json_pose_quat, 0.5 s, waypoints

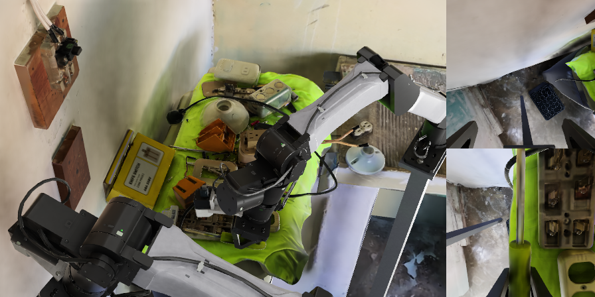R 214 93 45, 23 19 -95, 41 -91 -8, 21. L 271 442 297, 45 -2 -89, 1 -100 3, 92. Camera -142 705 1092, 36 -56 -74, -84 -54 0
{"right": {"position": [0.214, 0.093, 0.045], "rotation": [0.070, -0.967, -0.204, -0.133], "gripper": 0.021}, "left": {"position": [0.271, 0.442, 0.297], "rotation": [0.012, 0.973, 0.006, 0.230], "gripper": 0.092}}

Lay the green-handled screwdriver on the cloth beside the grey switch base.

{"right": {"position": [0.207, 0.091, 0.025], "rotation": [0.060, -0.973, -0.198, -0.097], "gripper": 0.007}}
